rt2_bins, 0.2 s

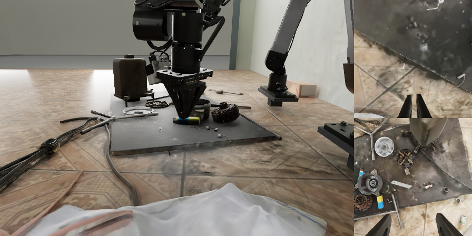R 296 -283 277, 45 9 -89, 11 -99 -4, 63. L 334 172 84, 4 -10 -99, -65 -76 5, 8. Camera 316 645 218, 7 -95 -30, -100 -7 0

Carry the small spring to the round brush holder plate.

0 127 128 127 128 130 128 85 134 134 120 131 128 100 221
